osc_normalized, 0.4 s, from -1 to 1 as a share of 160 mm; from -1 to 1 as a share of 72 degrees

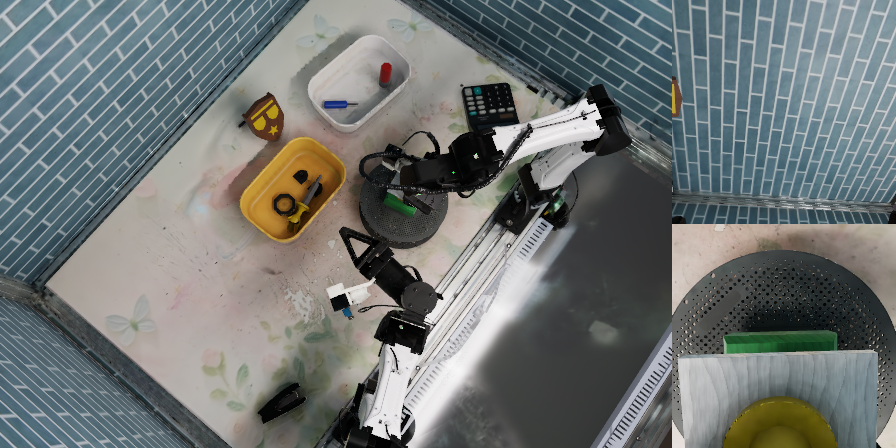R 206 -100 167, 35 6 -94, 17 -98 0, 69. L 235 101 297, 99 -8 7, -5 18 98, 90. Camera 72 344 1417, 17 -21 -96, -79 -62 0

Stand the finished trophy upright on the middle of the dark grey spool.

[-0.001, -0.005, -0.045, -0.002, 0.000, 0.000, 0.40, 0.000, 0.000, 0.000, 0.000, 0.000, 0.000, -0.95]
